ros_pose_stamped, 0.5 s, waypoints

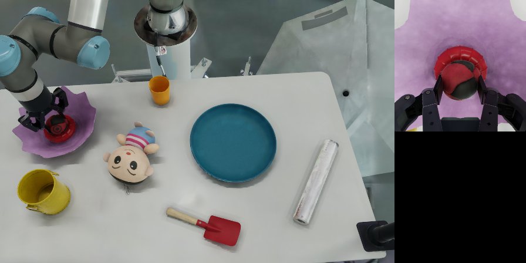R 546 -97 54, 1 0 -100, -96 26 -1, 54. Camera 792 470 887, -42 -18 -89, -41 91 1
pose: {position: {x: 0.5462, y: -0.0965, z: 0.0539}, orientation: {x: -0.607, y: 0.795, z: -0.003, w: 0.004}}
gripper: {position: 0.0543}

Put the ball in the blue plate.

pose: {position: {x: 0.5456, y: -0.0967, z: 0.0830}, orientation: {x: -0.607, y: 0.795, z: -0.002, w: -0.001}}
gripper: {position: 0.0136}
